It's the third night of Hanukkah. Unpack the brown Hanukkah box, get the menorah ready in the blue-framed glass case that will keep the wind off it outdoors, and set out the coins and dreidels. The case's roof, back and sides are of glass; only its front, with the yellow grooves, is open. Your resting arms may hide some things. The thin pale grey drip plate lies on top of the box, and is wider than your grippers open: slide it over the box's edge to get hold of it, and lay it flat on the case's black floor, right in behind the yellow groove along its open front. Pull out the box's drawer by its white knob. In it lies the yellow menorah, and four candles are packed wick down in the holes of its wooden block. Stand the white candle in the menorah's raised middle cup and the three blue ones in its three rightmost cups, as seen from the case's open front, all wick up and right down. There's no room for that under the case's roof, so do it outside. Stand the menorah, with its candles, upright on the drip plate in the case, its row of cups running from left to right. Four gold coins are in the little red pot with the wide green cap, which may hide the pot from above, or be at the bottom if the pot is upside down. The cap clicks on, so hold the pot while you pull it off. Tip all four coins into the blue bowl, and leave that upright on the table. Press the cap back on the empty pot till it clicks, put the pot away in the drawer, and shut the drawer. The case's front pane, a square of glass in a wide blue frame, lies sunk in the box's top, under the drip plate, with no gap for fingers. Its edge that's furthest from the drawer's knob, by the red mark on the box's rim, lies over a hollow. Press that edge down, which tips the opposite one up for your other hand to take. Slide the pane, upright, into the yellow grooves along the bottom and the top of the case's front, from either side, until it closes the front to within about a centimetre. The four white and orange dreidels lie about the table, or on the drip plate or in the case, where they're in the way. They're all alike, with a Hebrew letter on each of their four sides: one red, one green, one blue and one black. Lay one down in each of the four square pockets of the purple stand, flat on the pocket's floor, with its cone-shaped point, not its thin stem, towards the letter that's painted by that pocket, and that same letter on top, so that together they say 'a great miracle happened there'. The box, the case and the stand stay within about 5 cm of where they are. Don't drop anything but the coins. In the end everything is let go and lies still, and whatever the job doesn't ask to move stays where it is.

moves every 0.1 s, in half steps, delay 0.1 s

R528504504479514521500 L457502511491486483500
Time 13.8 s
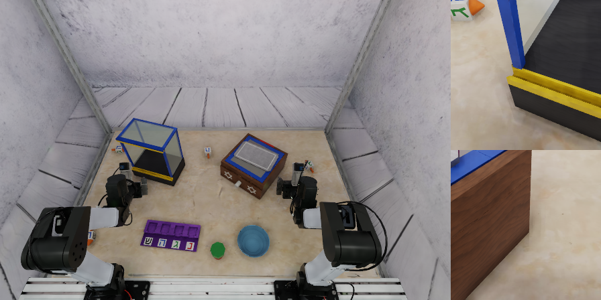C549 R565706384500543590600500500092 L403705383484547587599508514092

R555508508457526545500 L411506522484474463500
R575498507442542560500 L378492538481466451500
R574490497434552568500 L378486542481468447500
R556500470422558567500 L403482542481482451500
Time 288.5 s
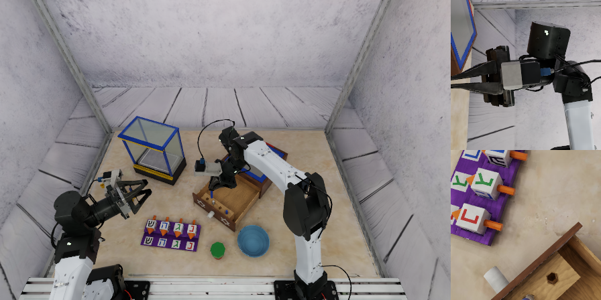C549 R482681359436575485494515599008 L442651341581502559503400499050

R409378550440596556500
R416382540430586563500
R420382533426578569500
R429376519421566573500
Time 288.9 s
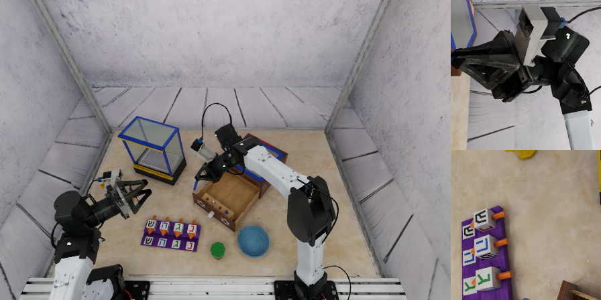C549 R471674364419558497532550580008 L442651341581502559503400499050

R434368508419556577500
R447362493417542580500
R457358481415530582500
R471360462413516580500
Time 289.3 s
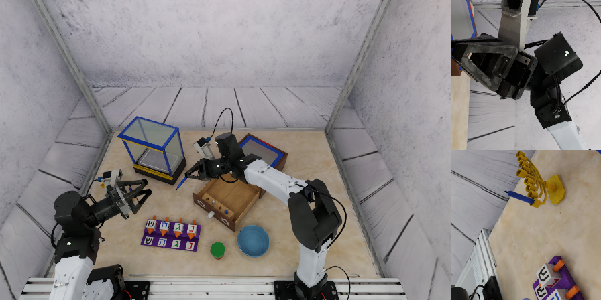C549 R463670363406533501532588535008 L442651341581502559503400499050

R483360449411506580500
R491368460442500564500
R496372476475498548500
R501380492502500536500
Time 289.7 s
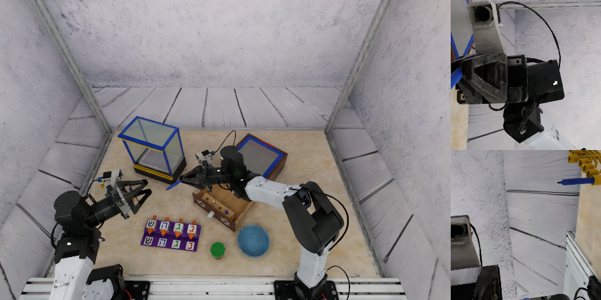C549 R460665357401510497510599492008 L442651341581502559503400499050

R504402496512502525500
R504418496515502519500
R506426496517502517500
R506428496519502517500
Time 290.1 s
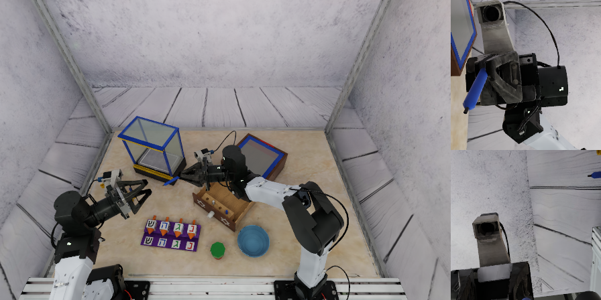C549 R460661357400505497506599489008 L442651341581502559503400499050

R506430498519502517500
R506432498519504515500
R506434498519504515500
R506436498519504513500
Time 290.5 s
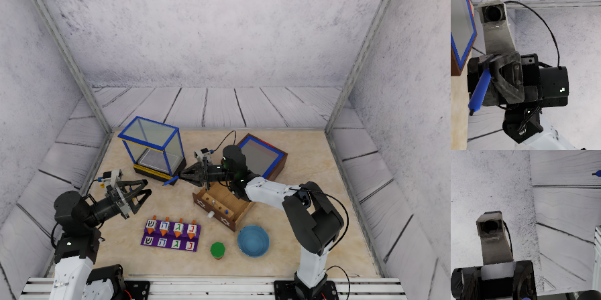C549 R460660357400504496505599489008 L442651341581502559503400499050

R506436498519504513500
R506436498519504513500
R506436498519504513500
R506436498519504513500
R504440500517504513500
R502456502515504511500
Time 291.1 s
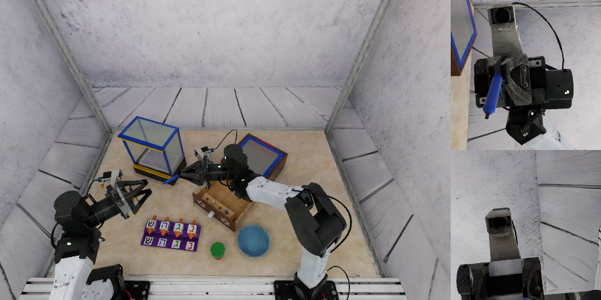C549 R461655356400501497501600493008 L442651341581502559503400499050

R498476506508502505500
R496488506504502504500
R496490506
R496490506
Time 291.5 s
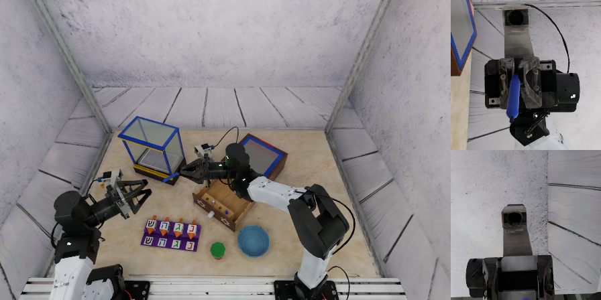C549 R461653356400499497500600495008 L442651341581502559503400499050

R496490506
R496492506
R496492506
R496494506
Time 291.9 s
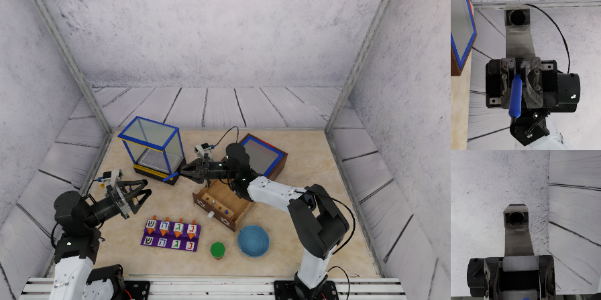C549 R461653356400499497499600496008 L442651341581502559503400499050

R496496506
R496496506
R496496506
R496498506
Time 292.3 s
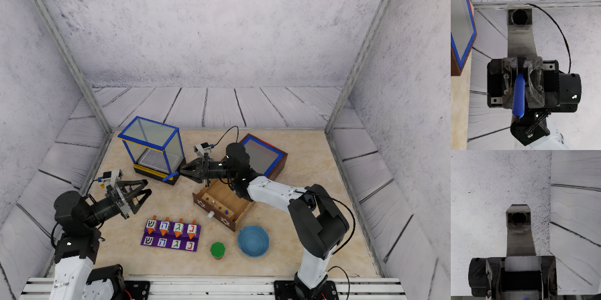C549 R461652356400498497498600497008 L442651341581502559503400499050

R498502506
R498502506
R498504504
R498504504
R498504504 L513502513
R498504504 L526506524
R498504504 L528504528
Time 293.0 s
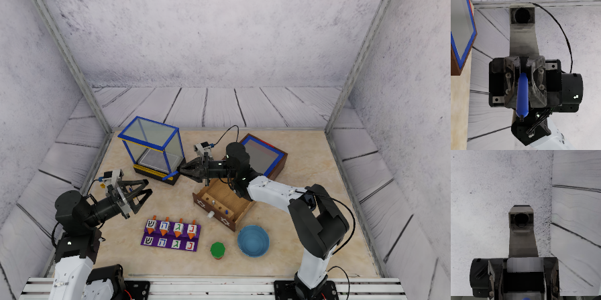C549 R461652356400498497498600497008 L444652342582502557503400500050

R498504504 L520500531502494500500
R498504504 L512494527504490500500
R498504502 L512490523506492500500
R498506502 L511490521506492500500
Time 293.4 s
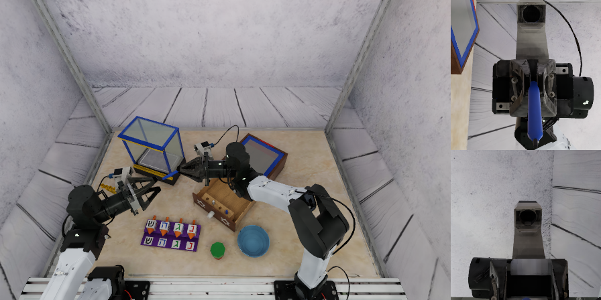C549 R461651356400498497498600497008 L449653345582503557503400501050

R498506502 L511490521504494498500
R498506502 L513490519504494498500
R498506502 L513488519504494498500
R498508502 L513486519506496498500
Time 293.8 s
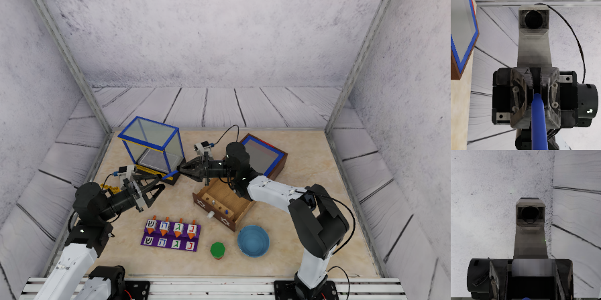C549 R461651357400498497498600498008 L451654348582504558503400502050

R498508502 L513486519506496498500
R498508502 L507488516506496498500
R498508502 L503488508504496498500
R498508500 L496488504504496498500
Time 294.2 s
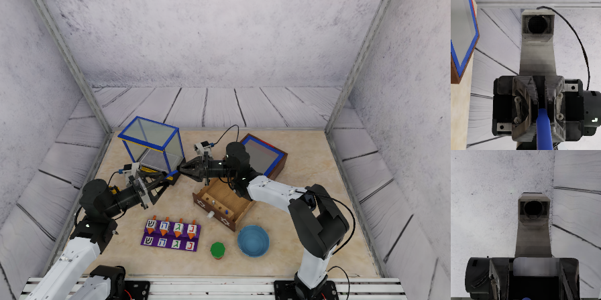C549 R461651357400498497498600498008 L453655350581504558503400503050

R498508500 L498486500506498498500
R498508502 L498486500
R498508502 L498486500
R498508500 L498488500
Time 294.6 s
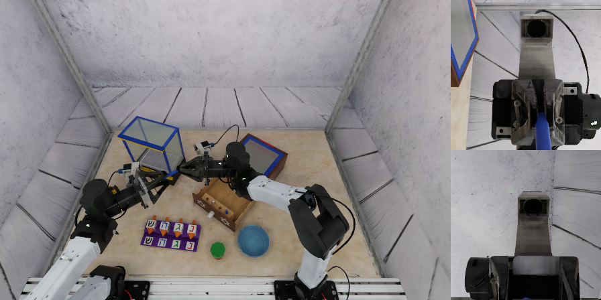C549 R461651357400498498498600498008 L453654351581504559503400502050

R498508500 L498490500
R498508500 L498490500
R498508500 L498490500
R498508500 L498490500
R500508502 L498490498
R500508502 L498492500
R500506502 L500494498
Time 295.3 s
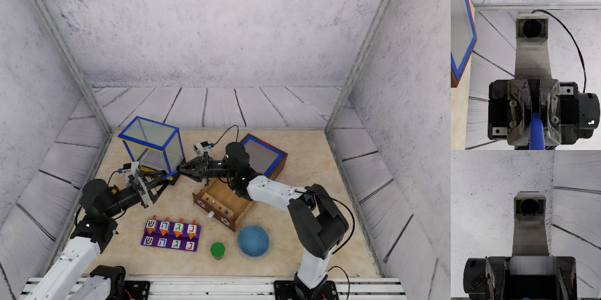C549 R461652357400498497498600497008 L453653351581503559503400501050

L500494498
L498494500
L498494498
L500494498
L500496498
L500496498
L498496498
L500496498
L500496498
L498494498
L500496498
L500494498502498500460
L500496498502498500460
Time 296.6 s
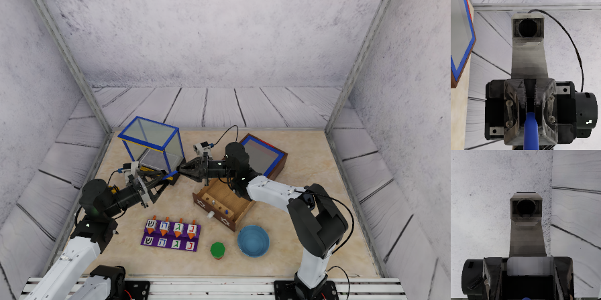C549 R460652357400498497498600497008 L453653351581503559503400501031

L500494498502500500475
hold
hold
hold
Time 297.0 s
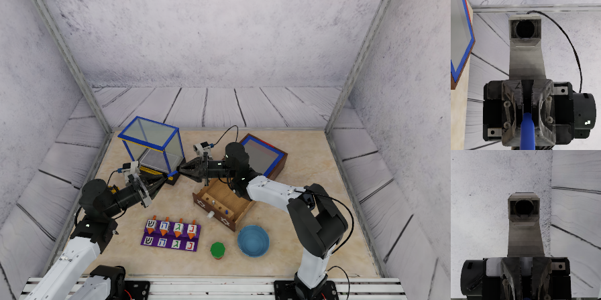C549 R460652357400498497498600497008 L453653351580502559503400500008

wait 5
R502500498500500500516
R502500498500500500516
R502500500500500500511
L500504500
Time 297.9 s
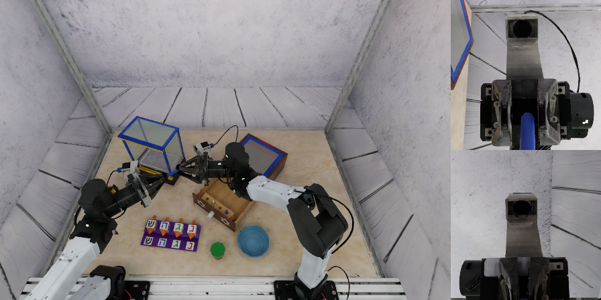C549 R460652357400498497498600497023 L453652351580502559502400499008

L500506500
L500506500
R508496497 L500506500
R516492499 L500506500
R538480498502500498500 L476480538482484503500
R558468498504500498500 L455454573466468504500
R526502498534498498505 L422452601450452509500
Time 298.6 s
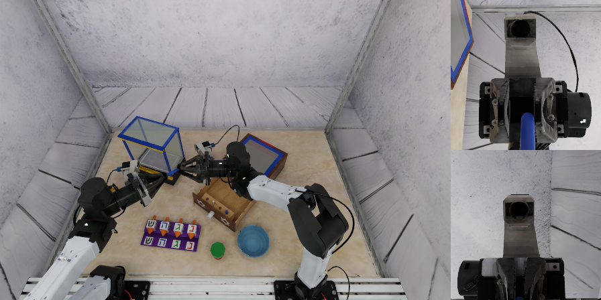C549 R464651358400498499498600497023 L452648354579505562503400504008

R482546499562494496500 L397472613441440514500
R434596500586492492500 L378544600423436519500
R406622506600490490500 L369588585413438522500
R398618511612490493500 L364626559406442528500
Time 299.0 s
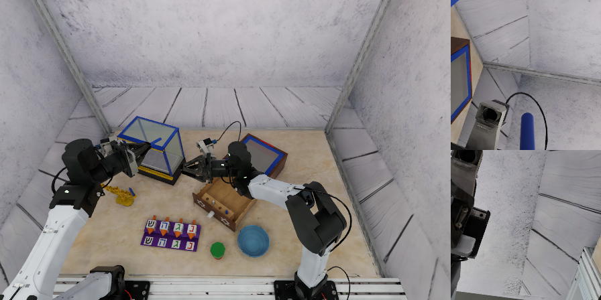C549 R459663359400503495502597526028 L435638373555526579504404529008

R401598516622492498500 L364640537402448530500
R403588522628494502500 L376658502396460537500
R403592522628496502500 L384670473390470541500
R433562516594498502500 L410680436385488548500
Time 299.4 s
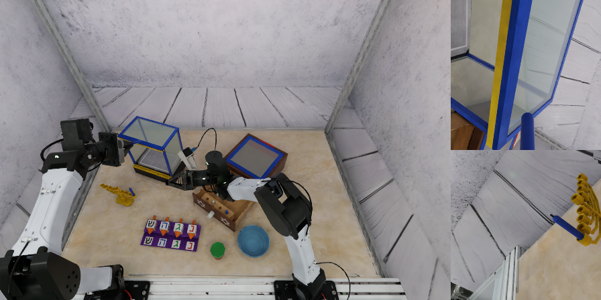C549 R443681361401509492500569572028 L415653381529565570504426567008

R465530510562500502500 L428682406379502550500
R488500507536502504500 L458666380377522554500
R495486508522502505500 L477646365377538556500
R494488506514502503500 L491596386408534540500
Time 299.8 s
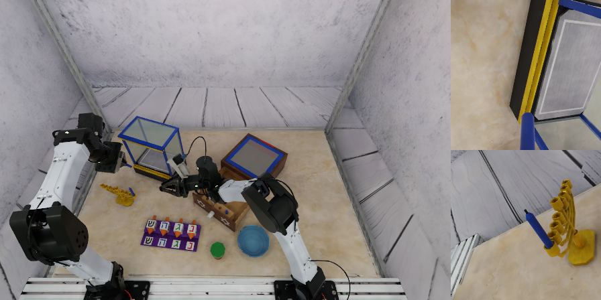C549 R439687362401511493499551586028 L407676374510596526520473594008

R494490504510502503500 L490554410440524526500
R494490504508502501500 L484520435465512514500
R494490504506502502500 L485510453477506510500
R496492502 L490508463480504505500
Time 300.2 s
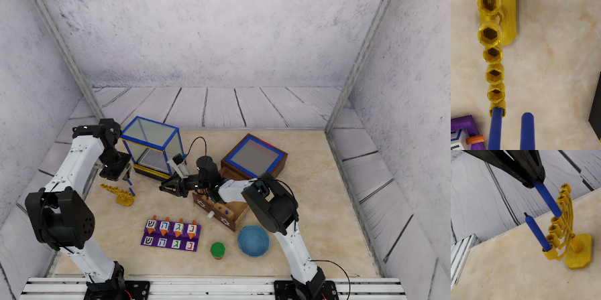C549 R439686362401510493499550587028 L408682367503600507531492595008

R496492502 L492508466482502505500
R494492502 L494508466484502505500
R496490502 L494510468484500505500
R496492502 L494510468484500503500
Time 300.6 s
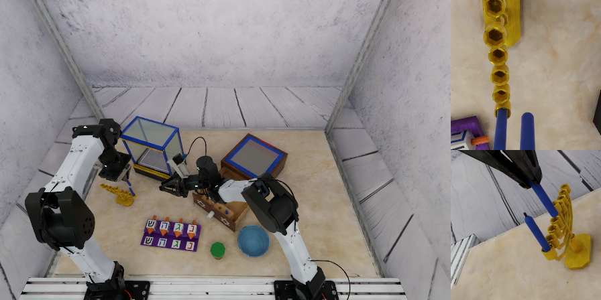C549 R439686362401511493499550587028 L408682367502600507532492595008

R496492502 L494510468484500503500
R496492502 L494510468484500503500
R496490502 L494510468484502503500
R496490502 L494510468484502503500
R496492502 L494510468484502503500
R496492502 L494510468484500503500
R496492502 L494510468484500503500
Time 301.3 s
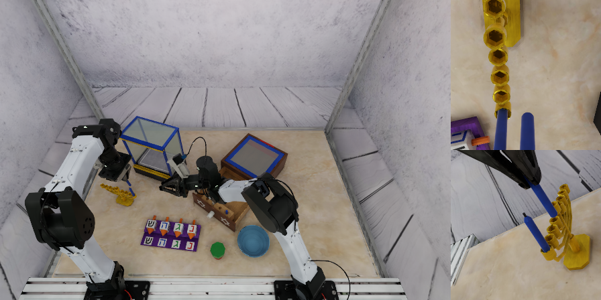C549 R439686362401511494500549587028 L407682367502600507532493594008

R496490502 L496508470484500503500
R496490500 L496508472486500503500
R496492500 L496508474486500503500
R496494500 L496508476486500503500
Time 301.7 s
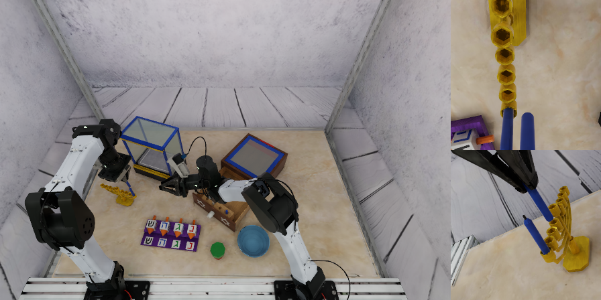C549 R439686362401510494500549587028 L407682366502600505532494595008

R496494500 L496508476488500503500
R496494500 L496508476488500503500
R498496498 L497508478488500503500
R498498498 L497508478488500503500
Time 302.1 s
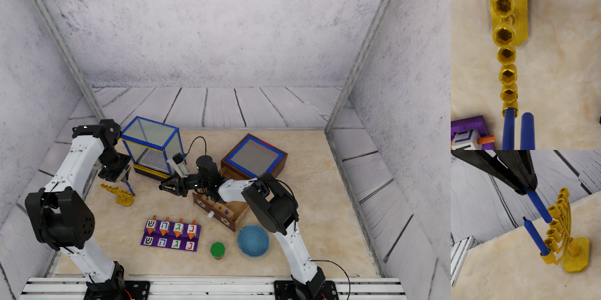C549 R439686363401510494500548588028 L407682366502600505532495595008

L497508478488500503500
R498498498 L497508478488500501500
R498498498 L497508478488500501500
R498498498 L497508480488500501500
R498498498 L497508482490500501500
R498498498 L497508484490500501500
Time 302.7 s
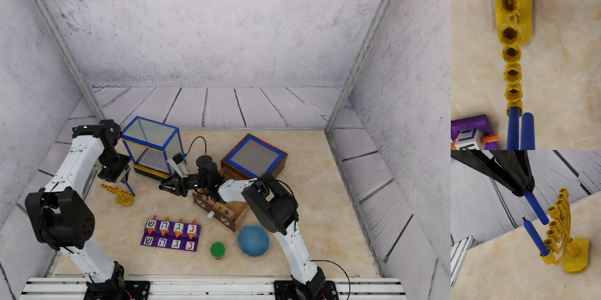C549 R439686363401510494500548588028 L407682365502600504532496595008

R498498498 L497508484492500501500
R498498498 L497508484492500501500
R498498498 L497508484492500501500
L497508486492500501500
L497508484492500501500
L497508486492500503500
L497508486492500503500
L497508486492500501500
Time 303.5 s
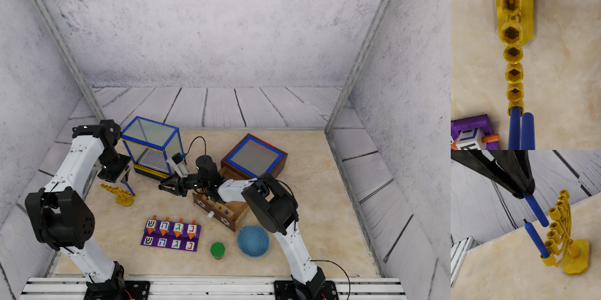C549 R439685363401510494499547588028 L407682365501600504532496595008

L499510482490500501500
L497512480488500501500
L497512480488500501500
L497512482490500501500
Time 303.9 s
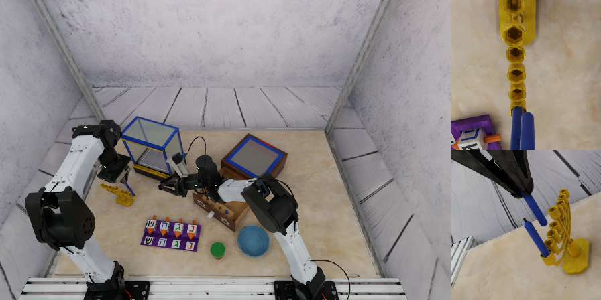C549 R439685362401510494500548588028 L407682364501600503532497595008

L497512484490500501500
L497512484490500501500
L497512484490500501500
L497512486490500501500
L497512486490500501500
L497512486490500501500
L497512486492500501500
L497512486492500501500
L497510488492500501500
L497508490492500503500
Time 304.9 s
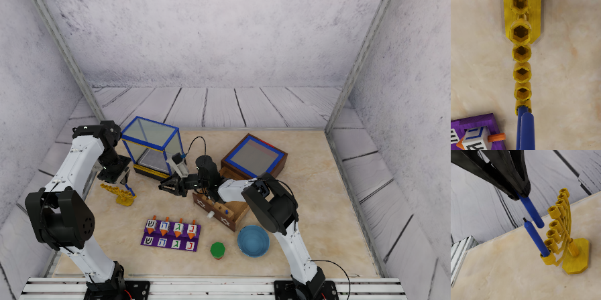C549 R439685362401510494500548588028 L407682364501600501532498595008

L497508490494500502500
L497508492494500500500
L499508492
L499508492
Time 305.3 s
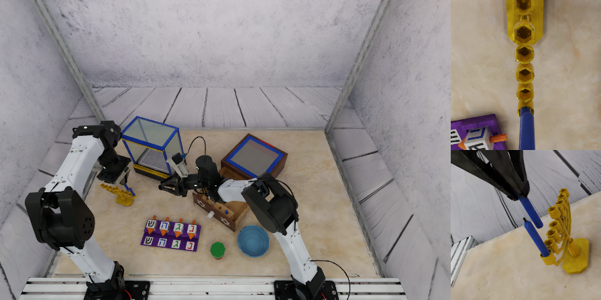C549 R439685362401510494500548588028 L407682363501600501533499595008

L499508492
L499508492494498500500
L499508492494498500500
L499508492
L500508494
L500508494
L500508494
L500508494
L500508494
L500508494
L500508496
L500504496
hold
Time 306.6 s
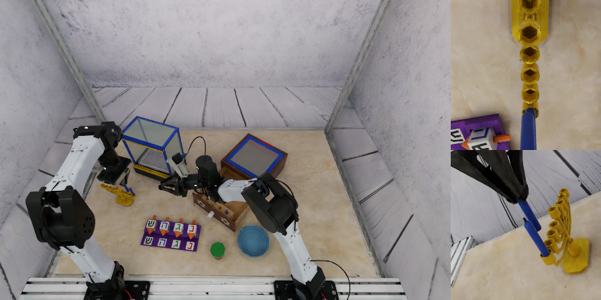C549 R439685362401510494500548588028 L407683363501600499533501595008

hold
L496508500
L492512501
L490516503
L490516507
L495516510
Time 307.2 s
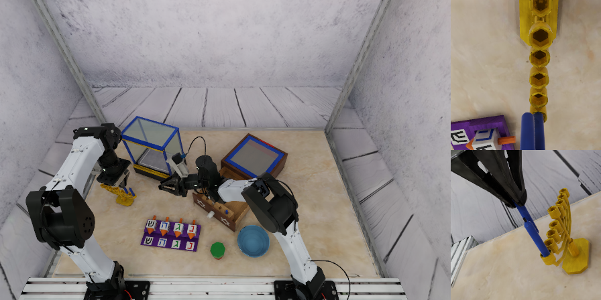C549 R439685362401510494500548588028 L406685361501600496531503595008

L497514512
L497512514
L497510514506502500500
L497512512
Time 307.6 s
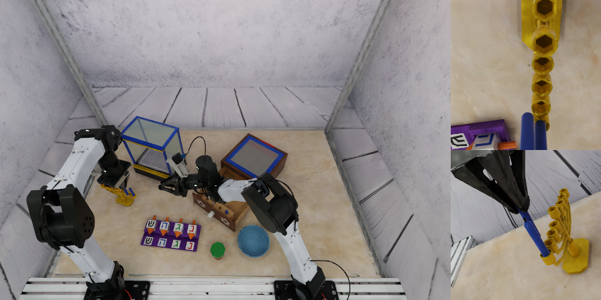C549 R439685362401510494500548588028 L406687361501600496531503595008

L497512512
L499508512
L499504512506502500500
L499502512
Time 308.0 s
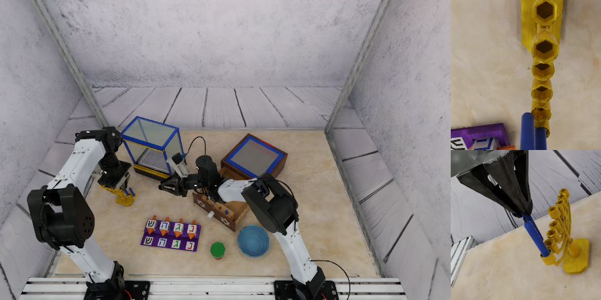C549 R439685362401510494500548588028 L405688361501600496531503595008

L499500510
L499500510
L499500510
L499500510
L499500510
L499500510
L501500508
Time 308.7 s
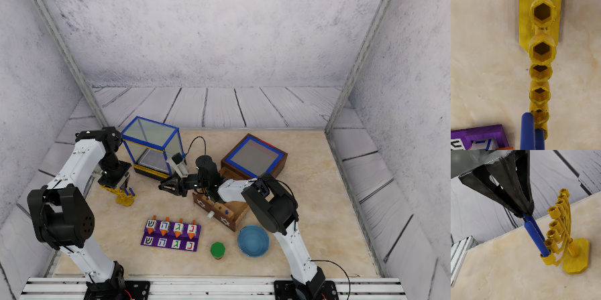C549 R439685362401510494500548588028 L405688362501600497531503595008

L500500506
hold
hold
hold
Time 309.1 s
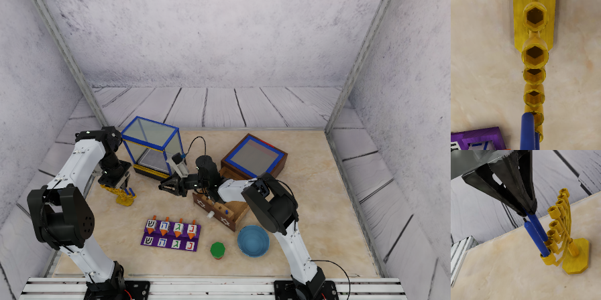C549 R439685362401510494500548588028 L405689363500600498532501595008

hold
L502496504
L503494508504502500500
L503494508
L503494508
L502494506
L502494506
L502496504
L502496504
L502496504
L502496504
L502494504
L502496502
L502496502
L502496502
L502494502
L502496502
L502496502
L502496502
L502496502
L502494502
L502496502
L502496502
L502496502
L502496502
L502496502
L500496502
L500496502
L502496502
L504498502
L506498502
L506498502
L508500499
L508500499
L508500499
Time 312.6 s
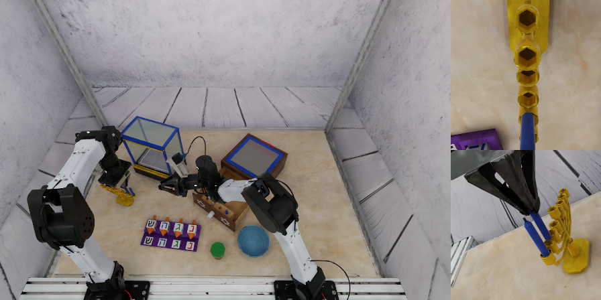C549 R439685362401510494500548588028 L405689364500600500533500594008

L506500498
L506500498
L506500498
L506500498
L506500496
L502500496
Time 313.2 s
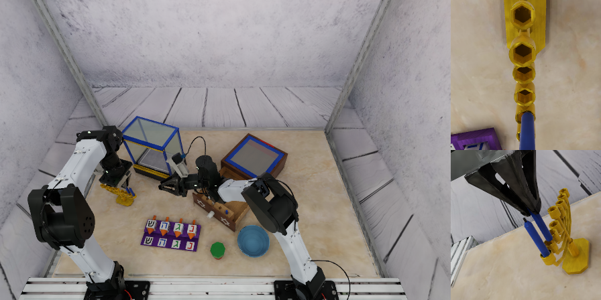C549 R439685362401510494500548588028 L406689364500600500533500594008

L502500496
hold
L500500496
L500500496
L500500496
L500500496
L500500496
L500498496
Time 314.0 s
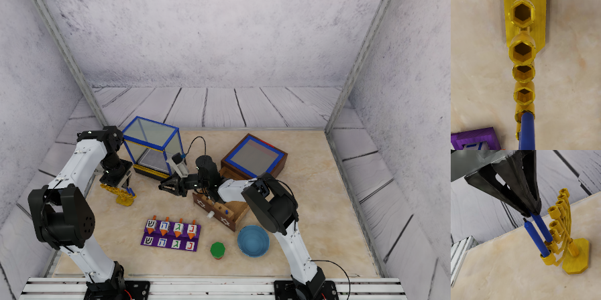C549 R439685362401510494500548588028 L406689364500600500533500595008

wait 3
L500498498
L502500498
hold
hold
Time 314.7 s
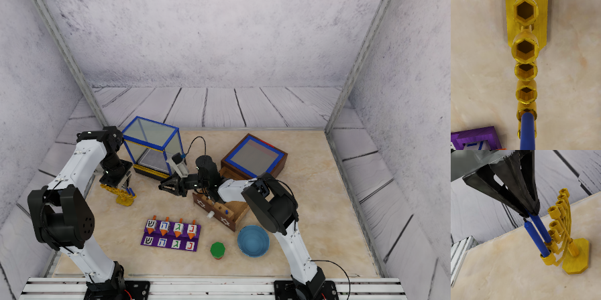C549 R439685362401510494500548588028 L406689363501600500532500595008

hold
hold
L500504500
L500506500
L500508500
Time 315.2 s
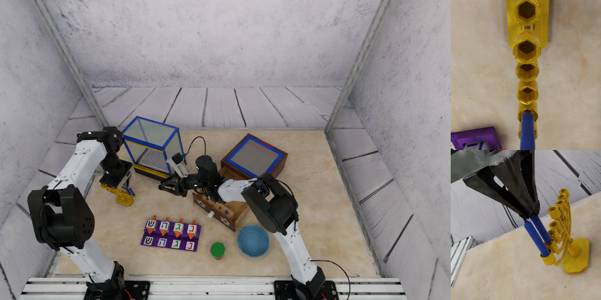C549 R439685362401510494500548588028 L406689363501600500532500595008

L500508502
L500504502
hold
hold
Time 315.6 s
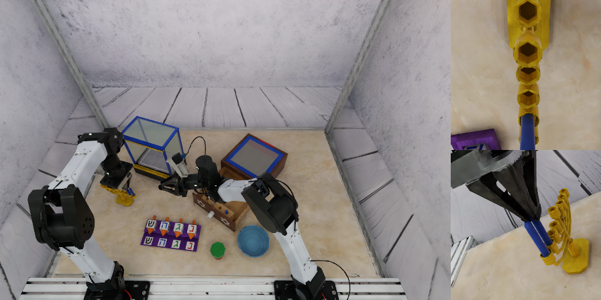C549 R439685362401510494500548588028 L406690363501600500532500595008

hold
R550500493513486487500 L500502500
R599500486526474472500 L500506500
R641500477538464461500 L500508500
R665504477541458455500 L500508500
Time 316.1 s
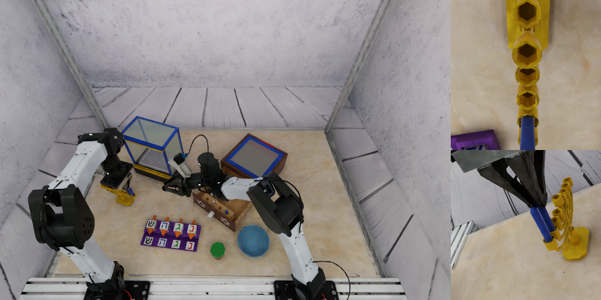C549 R448682362402520490498538593028 L406691363501600500532500595008

R668526461539452449500 L500506502
R667542445532446444500
R678548432530442440500 L500500500500500500510
R696536425532440438500 L500500500500500500510
